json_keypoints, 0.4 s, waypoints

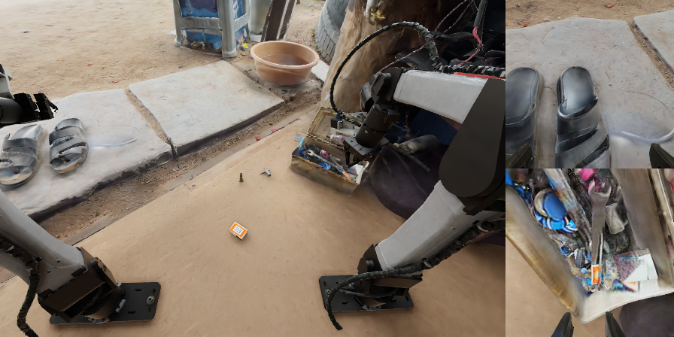R 309 -321 107, 6 -3 -100, 47 -88 5, 27. L 426 564 175, 79 19 -58, 29 -95 8, 93. Camera -93 8 541, 65 -7 -75, -4 -100 5
{"right": {"points": [302.2, -317.9, 226.5, 298.2, -300.8, 105.5, 319.8, -341.9, 108.0]}, "left": {"points": [331.3, 540.6, 244.9, 442.4, 509.7, 179.3, 409.8, 617.6, 170.7]}}

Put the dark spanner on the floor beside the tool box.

{"right": {"points": [313.1, -332.1, 214.0, 310.6, -312.9, 93.4, 333.4, -352.5, 95.3]}, "left": {"points": [329.8, 540.7, 243.7, 440.7, 511.0, 177.1, 406.5, 618.6, 168.5]}}
